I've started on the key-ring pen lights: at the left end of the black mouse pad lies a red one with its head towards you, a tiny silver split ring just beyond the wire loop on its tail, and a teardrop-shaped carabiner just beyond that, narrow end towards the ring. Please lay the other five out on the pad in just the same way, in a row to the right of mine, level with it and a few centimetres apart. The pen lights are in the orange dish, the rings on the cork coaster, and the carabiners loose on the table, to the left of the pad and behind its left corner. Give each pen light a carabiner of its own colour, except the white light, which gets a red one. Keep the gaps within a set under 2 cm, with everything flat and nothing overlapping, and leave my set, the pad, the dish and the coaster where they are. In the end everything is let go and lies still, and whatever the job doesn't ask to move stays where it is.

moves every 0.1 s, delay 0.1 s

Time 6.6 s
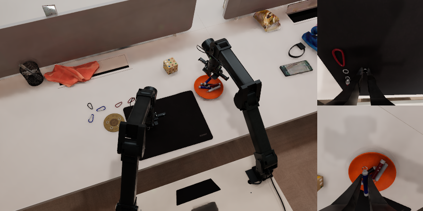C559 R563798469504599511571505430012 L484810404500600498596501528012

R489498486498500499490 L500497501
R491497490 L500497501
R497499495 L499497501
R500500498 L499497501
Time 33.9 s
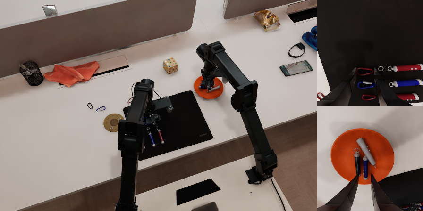C559 R556803461500600499493499400024 L492808417525597505525498403040

L500504500500500500514
L500503500500500500510
L500497500500500500506
L499490500
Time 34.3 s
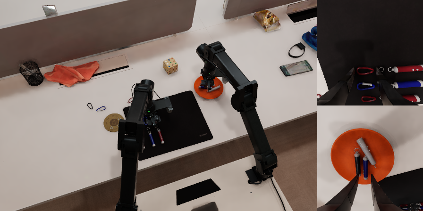C559 R556803461500600499493499400024 L492809417525597505525498403050

L487486497495485502500
L475485494491470503500
L454490490488452506489
L440495488486442508489
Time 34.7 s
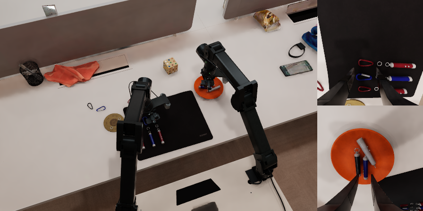C559 R556803461500600499493499400024 L487804416522597504546493412047

L434501486487436509482
L434504485488435509488
L438505486490435509488
L441506486492436509493
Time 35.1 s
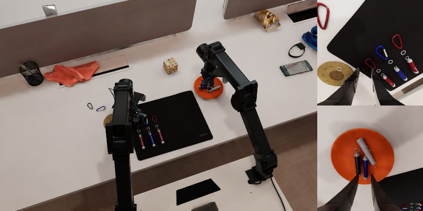C559 R556803461500600499493499400024 L464804411510600502595491471027

L458506489495452508500
L473504493497468507500
L490502498499485504500
L494501499499494503500
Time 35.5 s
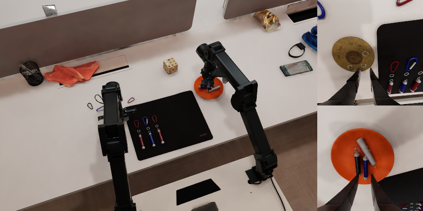C559 R556803461500600499493499400024 L451806408502600499597499525022

L495501499499498502500
L495501499
L495501499
L496501499
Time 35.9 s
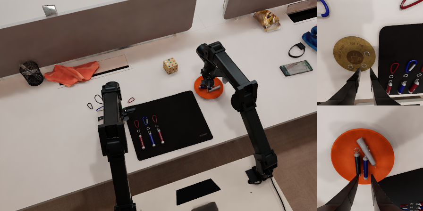C559 R556803461500600499493499400024 L450806408501600499596499528022

L497501499
L498502499
L499502499
hold
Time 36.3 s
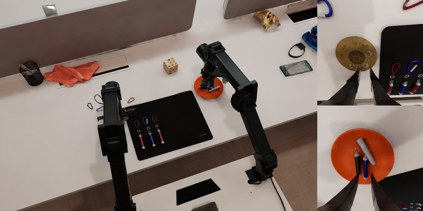C559 R556803461500600499493499400024 L450806408500600499596500528022

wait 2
L500504499
L500507499
L499509500
L499509501
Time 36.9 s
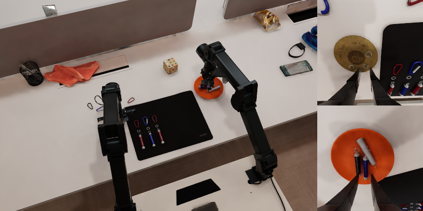C559 R556803461500600499493499400024 L450807407500600498596501528022

L499509501
L500510501
L500507501
L500506501
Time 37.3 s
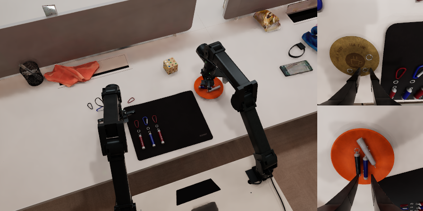C559 R556803461500600499493499400024 L449810407500600498596501528022

L500506501501500500493
L500506501501500500493
L500507501500500500488
L500508501500500500491
